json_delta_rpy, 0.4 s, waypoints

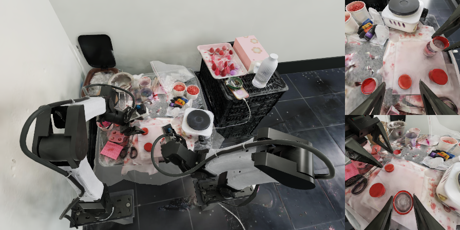R 212 -28 57, 79 31 -53, 36 -93 -1, 36. L 307 69 55, -1 -71 -71, -100 1 0, 63. Camera -123 -2 775, 54 -8 -84, -15 -99 0

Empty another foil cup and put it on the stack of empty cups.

{"right": {"position": {"x": 2.6, "y": -1.5, "z": 3.4}, "rotation": {"roll": -0.6, "pitch": -1.5, "yaw": -0.4}, "grip": 0.33}, "left": {"position": {"x": -2.9, "y": -0.4, "z": -4.5}, "rotation": {"roll": 0.1, "pitch": 0.7, "yaw": 0.3}, "grip": 0.68}}
